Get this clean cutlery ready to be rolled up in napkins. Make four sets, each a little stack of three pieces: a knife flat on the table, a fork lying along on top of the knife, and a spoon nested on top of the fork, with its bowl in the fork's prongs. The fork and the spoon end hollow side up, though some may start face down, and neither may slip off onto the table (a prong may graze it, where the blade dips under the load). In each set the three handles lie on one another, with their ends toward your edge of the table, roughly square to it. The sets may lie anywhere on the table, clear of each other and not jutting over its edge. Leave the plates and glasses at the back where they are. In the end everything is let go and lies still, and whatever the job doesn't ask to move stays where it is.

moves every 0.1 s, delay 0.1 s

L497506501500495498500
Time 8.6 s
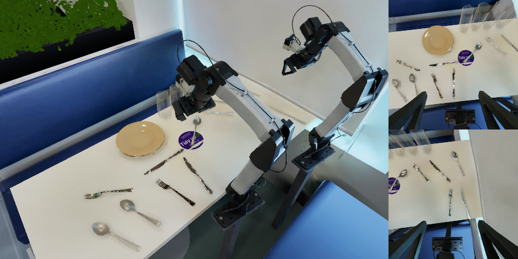C545 R609654494474589538584501555092 L494650418472587541583501556092

L494512502500490496500
L489519504500483494493
L486523507500479493493
L486526507500476492492
L485527506500474491495
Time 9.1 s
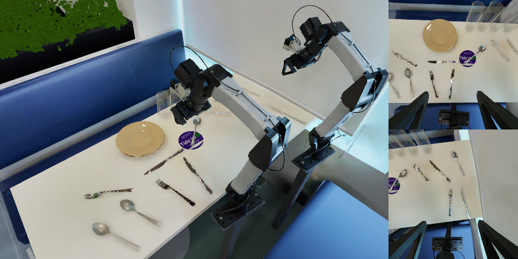C545 R609654494474589538584501555092 L491657420472590534571496570083

L485526506500473491493
L485526506500473492495
L485526507500473492494
L485526506500472492500
R504512503498498498494 L485527506500472492493
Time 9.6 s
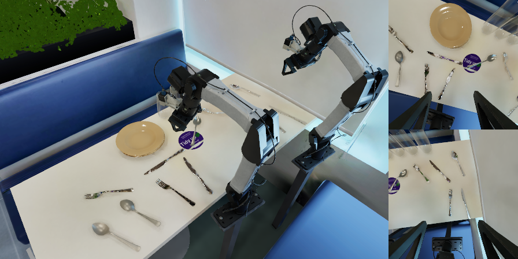C545 R609654494474589538584501555092 L485669422473594523543490590073

R508524506495496496494 L485527506500472492495
R511534509494495494490 L486527506500473492494
R512537511494493494493 L485527506500473493495
R512538510493492494490 L485526506500472493493
R512537511493491494493 L484527505500472493495
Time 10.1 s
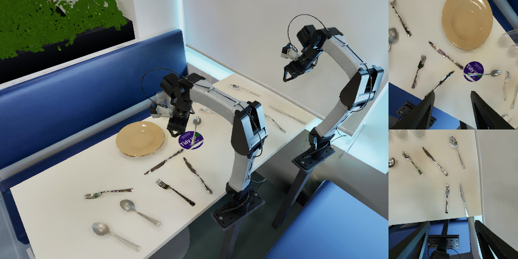C545 R614667496481594528581499558077 L480680425479597513511489599062

R511537511493491494489 L484526506500472493494
R512538511494491494492 L483524506500472493495
R513538510494491494490 L480522506500471494493
R514538510493491493493 L478520507501471495495
R515539511493491493490 L478519507502471495494
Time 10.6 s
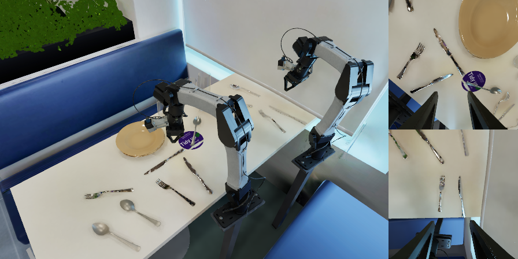C545 R618684500487598515575500566061 L476693427488599503477495597052

R516539512493492492492 L479519508502471495500
R517539511493492492489 L480520509502471494493
R517538511494492492493 L481520510502472494495
R513526507496494494500 L486513507503479496500
R512523506496495495493 L488511507503482496500
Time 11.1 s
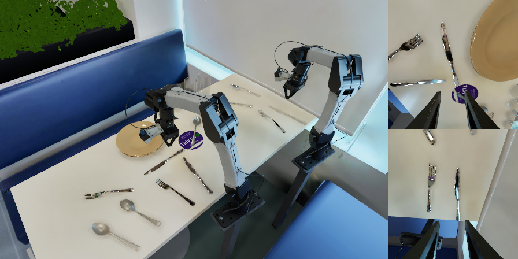C545 R624700503495600504569501572047 L470703429497600498447500585043

R511521507497496496493 L489510507503483497500
R512523507497496496500 L489513508502484496500
R510519504497497496500 L491511506502487497500
R509515503498498498500 L493509507502492498495
R508513503500500499500 L494507507502495500495
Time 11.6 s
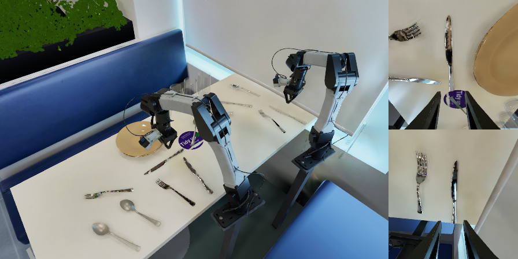C545 R626707505499600500566501575040 L469708430502600497435503576041

R508512502 L495507507502497501500
R508511501 L496508507502498500500
R507511502499501499500 L499510506
R507511502 L500512506
R507511502 L502513505
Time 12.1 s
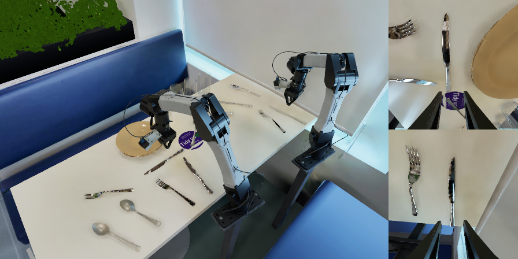C545 R628711505499600500567501574040 L467710432500600499433501574039

R506509502 L502512503
R505506502 L503510503
R504504501 L502508503
R503503501 L502507503
R503503501 L502506503
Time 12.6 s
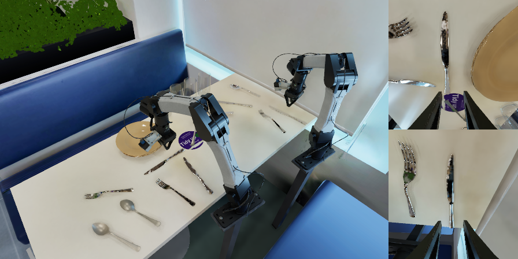C545 R629712505499600499567501574040 L467711432501600499432501574039

R503503502 L502506503
R503503501 L502505502
R502502500 L502503502
L502501502
hold
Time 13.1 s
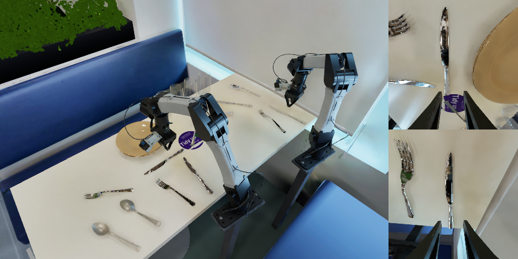C545 R630713506499600499567501574040 L468713432502600499432502574039

hold
hold
hold
R504513497 L500514496
R507524494501501500500 L501525494
R509528490 L503528491
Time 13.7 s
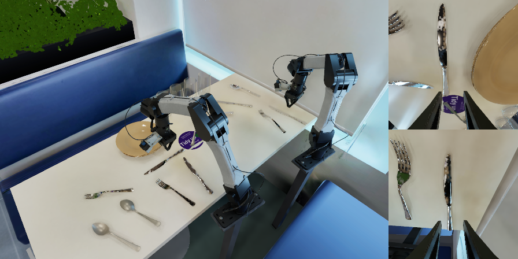C545 R631717506499600501567500574040 L468717432501600500432501574039

R506518492 L502518492
R504514494 L501514493
R502513495 L500512494500501501500
R502513493 L501512493
R502511494 L500509493
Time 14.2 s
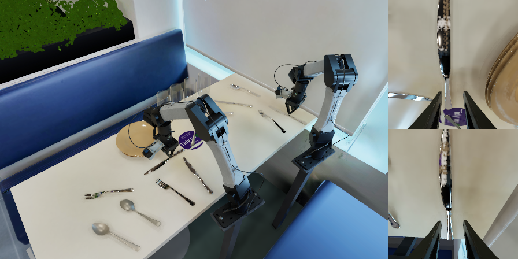C545 R633725503500600501568500574040 L470725431502600499432502574039

R502508495 L499506494
R501507496501500500500 L499505495
R500507496 L499505494
R500506496 L499505494
R500505497 L499504495
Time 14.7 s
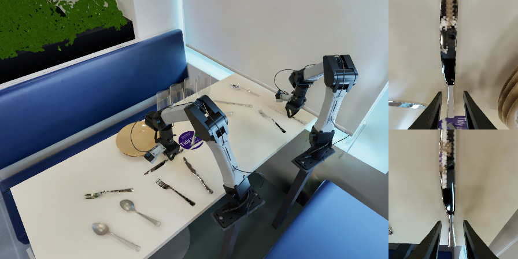C545 R633729501500600501568500574040 L471729430502600499433502574039

R500503497 L498503495
R500501498 L498503495
R500501498 L498502495
R500501498 L499502495
R500501498 L498503495
R500501498 L498503495
R500501498 L498502495
R500501498 L498502495
R500501498 L498502495
R500501498 L498502495
R500501498 L498502495
R500501498 L498502495
R500501498 L498503495
R500501498 L498502495
R500502498 L498502495
R500503498 L498502495
R500505498 L498502495
R500506498 L498502495
R500506498 L498502495
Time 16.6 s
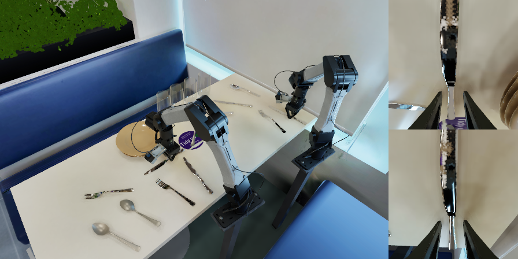C545 R633729500500600501568499574040 L471729430501600500433501574038

R500506498 L498502495
R500506498 L498502495
R500506498 L498502495
R500506498 L498502495
R500506498 L498502495
R500506498 L498502495
R500506498 L498502495
R500506498 L498502495
R500506498 L498502495
R500506498 L498502495
R500506498 L498502495
R500506498 L498502495
R500506498 L498500495
R500506498 L499498495
R500506498 L498498495
R500506498 L498498495
R500506498 L499498494500500500483
R500506498 L500498492499500500483
R500506498 L501498492499500500492
R500506498 L501498492
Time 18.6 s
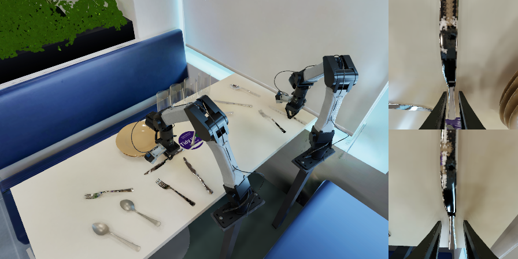C545 R633729500500600502567499574040 L471729430501600500433501574022

R500506498 L501498492499500500478
R500506498 L501498492499500499478
R500506498 L500498493499500500486
R500506498 L500498493499500500486
R500506498 L500498493499500500486
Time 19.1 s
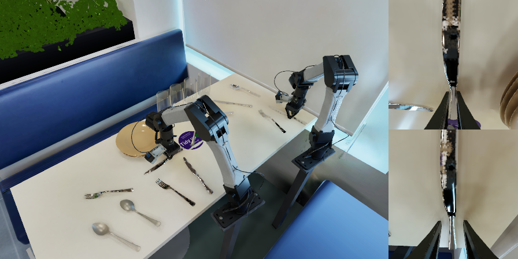C545 R633729500500600502567499574040 L471729430501600500433501574015

R500506498 L499498494
R500506498 L498498496
R500506498 L498486497
R500506498 L498473498
R500506498 L498459503
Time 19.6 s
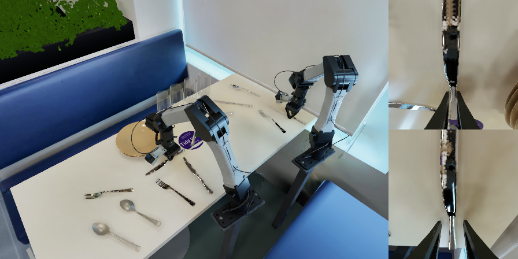C545 R633729500500600502567499574040 L474729426506600496433507574015

R500506498 L492445513504501505490
R500506498 L486451518506501508490
R500506498 L498462519507510508490
R500506498 L514472516505518506490
R500506498 L526479514504524504490
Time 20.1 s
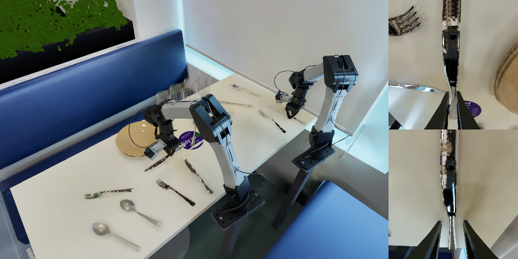C545 R633729500500600502567499574040 L474718427505600497436505577015

R500506498 L532484513503527504490
R500506498 L532488512503528503490
R500506498 L531490512503529503490
R500502498 L529490513504529504490
R500498498 L530490513505529504490
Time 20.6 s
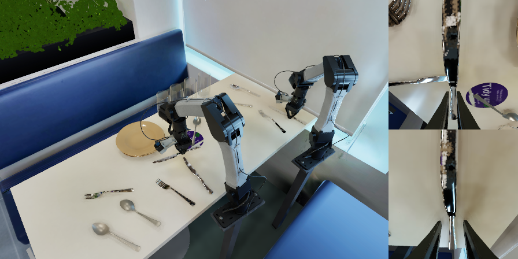C545 R633729500500600502567499574040 L489716427505600495466506594015

R500498498 L530489513505529504490
R500498498 L530490513504529504490
R499498498500500500460 L530490514504529503490
R499498498500500500460 L530491513504529503490
R500498500501500500486 L529491513505529503490
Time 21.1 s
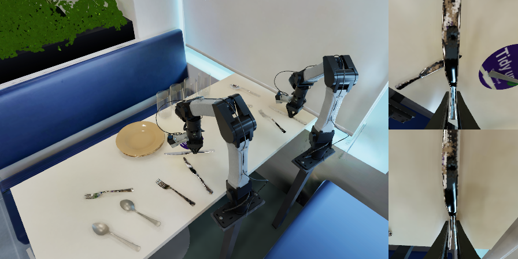C545 R633729500499600501567500574015 L503716428504600494501506600015

R500498500500500500486 L530491513505529503490
R500498500500500500486 L531492513505529503490
L532492513505528503490
R500483500 L531492513505528502490
R499469500499501500490 L531492513505528502490
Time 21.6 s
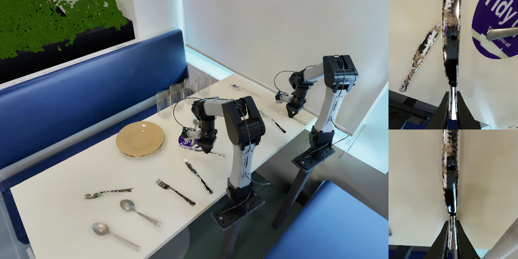C545 R633729499499600499567501574015 L517716428503600494537504593015

R489458509501504500490 L531493513505528502490
R477453524506508500490 L532493513505528502490
R479464525508508501490 L522492512505520502490
R472479521507510501490 L522496512505519502490
R468489517505512501490 L524500512505520502490
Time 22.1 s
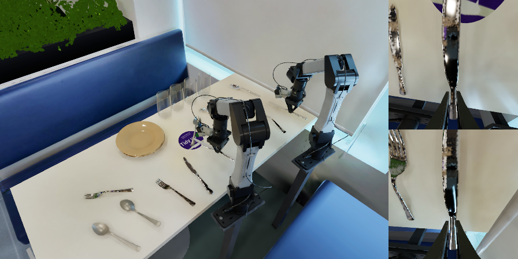C545 R629719500501600496572502569015 L528717429501600494563504578015

R471491515505509501490 L521500511505517501490
R479503512503507501490 L514505511505512501490
R487512509502505501490 L509509511505508501490
R487516508501503501490 L510512510503507501490
R489517503 L510512508502506500490
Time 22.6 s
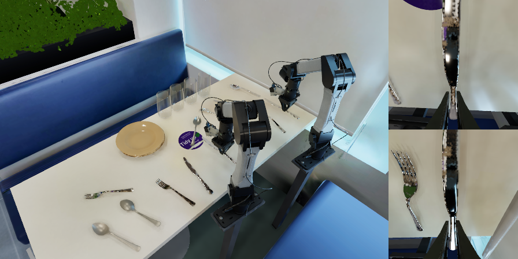C545 R622721503500600501577499564015 L533721430500600497574502567015

R492516499 L508512508502504500490
R493514499 L506511507501503500490
R493512499 L506509508501503500490
R493512499499499501490 L505508508501503500490
R494512499 L505508508502503500490
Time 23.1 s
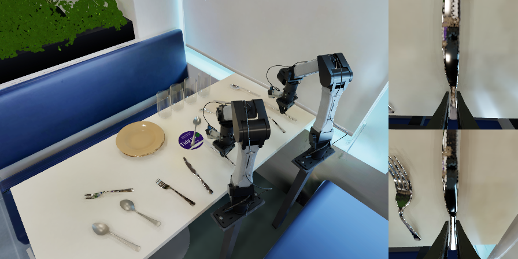C545 R621726503500600500577500564015 L534726430500600497575502566015

R494511499 L505508508502503500490
R494509499 L506506507
R494506499 L506503507
R494504500 L505501508
R494504500 L505500509
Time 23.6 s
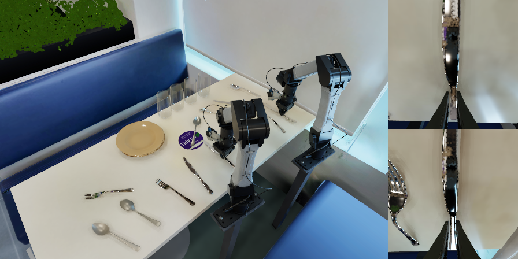C545 R621728503500600500577500564015 L534728430500600497576502565015

R494504500 L505500509
R495502500 L504499508
R496501500 L502498508
R497500501 L501498507
R498500501 L500498506
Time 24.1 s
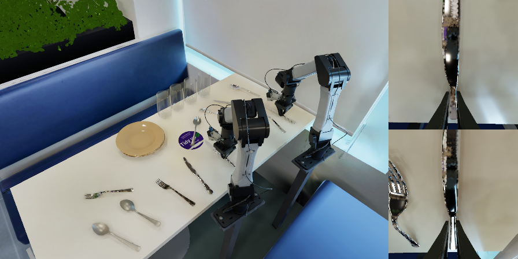C545 R620729503501600499576500565015 L535729431500600498577502564015

R498499501 L500498504
R499499501 L500498503
R499499502 L500498503
R499499502 L500498502
hold
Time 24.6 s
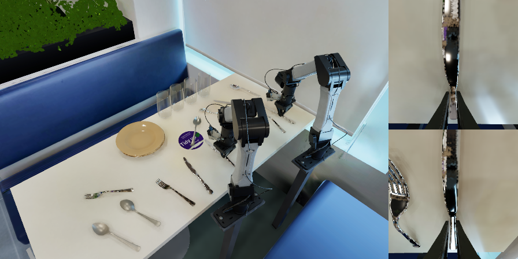C545 R620729503500600499576501565015 L535729432500600499577501564015

R500499502
R500499502
hold
L500499500500500500518
R500499502 L500499500500500500518
L500499500500500500514
hold
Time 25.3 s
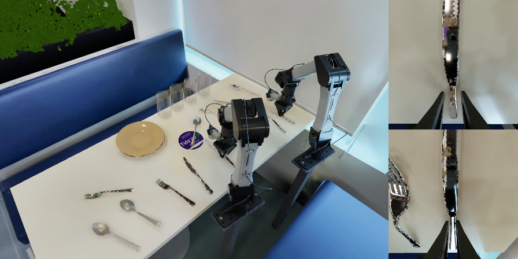C545 R620729503500600499576501564015 L535728433500600499577501564031

R500499502
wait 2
R500499502
L500485499
L500470499
L500471503
L496466504505499501500
L492464497
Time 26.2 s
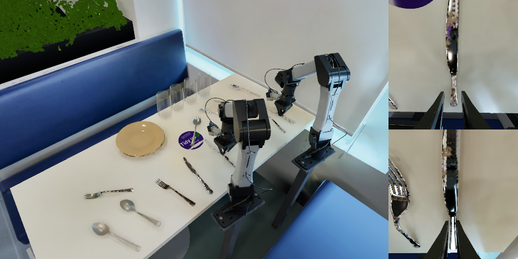C545 R620729503500600499576501564015 L535720432500600497577502564031

L490463495
L481471492504497500500
L472482483503496500500
L467491475501496500500
L467497470500497500500
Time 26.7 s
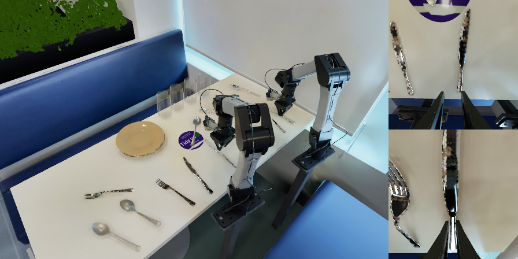C545 R620729503500600499576501564015 L527709428500600500574500568031

L469502465498498500500
L469504463498498500500
R500500500500500500518 L470504464498498500500
R500500500501500500518 L470504464498499499500
R500500500501500500515 L471504464498499499505
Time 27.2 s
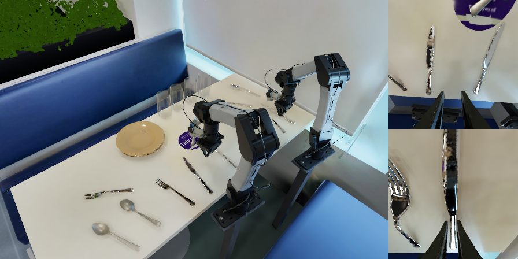C545 R620729503500600500576501564031 L513709416499600500568500573031

L471504464498499499505
R501486497 L472504464
R501473496 L473504465498500499500
R498459497500501500500 L476504467498500499500
R495450500503502501500 L479504471
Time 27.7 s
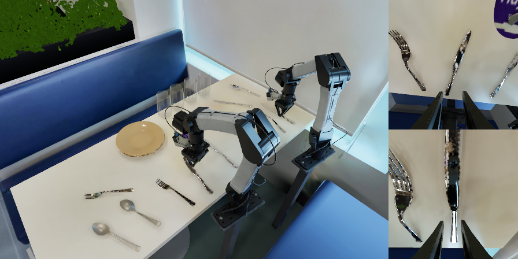C545 R620724501501600495576503564032 L499709404499600500564501577036

R493453502505502501500 L482504476499501499500
R484464492505506501500 L478504475498500499500
R477474483503509501500 L474503472498498498500
R472485476502513501500 L469502470499498499500
R472493475502515501500 L467502470499498500500
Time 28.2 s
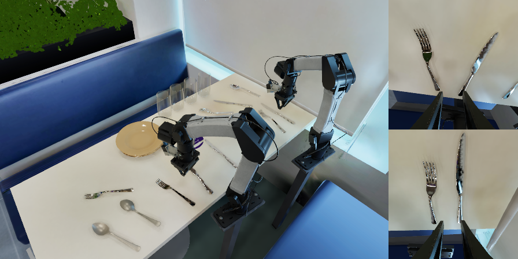C545 R613712499500600499579501561032 L489709393500600499560500580036

R478508475501513500500 L472511472499498499500
R484522475499511500500 L475521475499498499500
R493519481499508499500 L485518483
R498520485498505499500 L494521488
R499522489 L498524491499499500500
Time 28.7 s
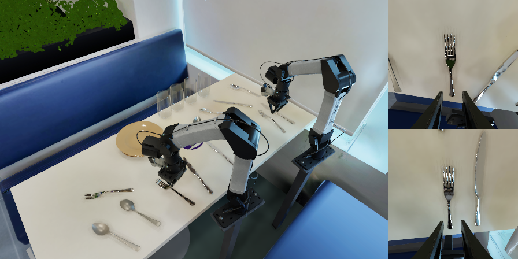C545 R605716494499600502585500552032 L479713386499600500558501581036

R500524488498500499500 L503530489499498498500
R502522486496500498500 L508527489498497496500
R503521487496500497500 L507523491498498496500
R503519488496500498500 L506520493499498497500
R504518488496500498500 L507520493499498497500
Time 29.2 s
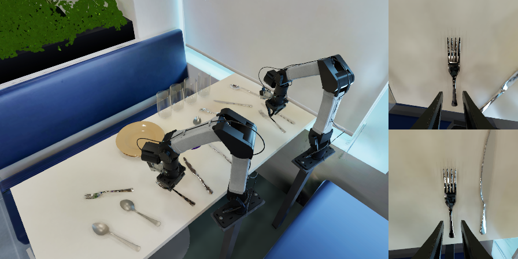C545 R604722494498600503585500552032 L478721385498600500557501582036

R505517488496500498500 L508519493499498496500
R505517489497500498500 L507518493499498496500
R505517489497500498500 L507518493499498497500
R505516488496500498500 L507517494499499497500
R505514488496500498500 L508515494499499497500
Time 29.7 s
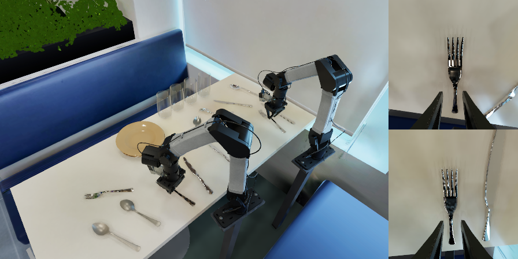C545 R604725494498600503585500552032 L478725385498600500557501582036

R505511488496500498500 L508512494499499497500
R505509488496500498500 L508510494499499497500
R504508489497500498500 L507509494499498497500
R504508489497500498500 L507509494499498497500
R505508489497500498500 L507509494499498497500
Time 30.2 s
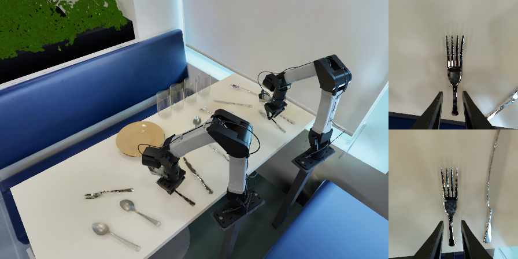C545 R604726493498600502585500552032 L478726385499600500557501582036

R504507491497500498500 L506507495499499498500
R502504495 L503504497
R501502497 L501501498
hold
hold
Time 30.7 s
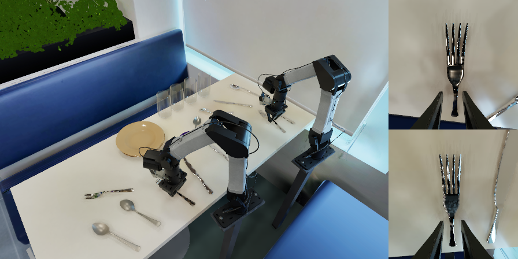C545 R605728491500600500585500552032 L480728384501600499556500583036

hold
hold
L501500502499501499464
L502500505499501499464
R500500500500500500468 L502500505499501500488
R500500500500500500468 L502500504500501499494
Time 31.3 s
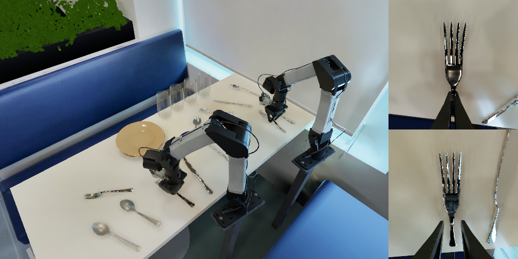C545 R605728491500600500585500552010 L480728384501600499556500583006

R500499500500500500491 L502500504500501499494
R500500500500500500495 L502500504500501499494
R500487500500500500495 L502485503
R500474500500500500495 L502471503
R497461508501495500495 L503457510501502502494
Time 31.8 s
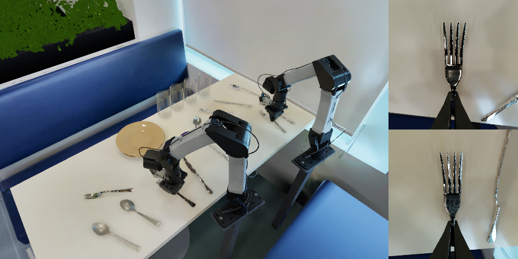C545 R607727488502600495585501552007 L483726383507600497556498583007

R491449524506489503494 L501447519502504507494
R487454537508483505494 L506452527503506508494
R489465538508479504494 L511464529502506506494
R493478528506483503494 L507478521502503504494
R499490525503484501494 L507484520502503504494
